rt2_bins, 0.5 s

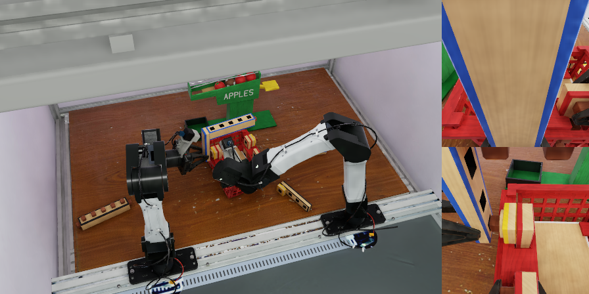R 235 54 113, 85 13 -52, 16 -99 0, 26. L 293 112 122, 14 -96 -25, -99 -15 2, 31. Camera -598 311 1164, 65 -19 -74, -27 -96 1

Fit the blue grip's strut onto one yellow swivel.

0 128 128 128 128 128 128 255 127 128 128 127 129 127 187
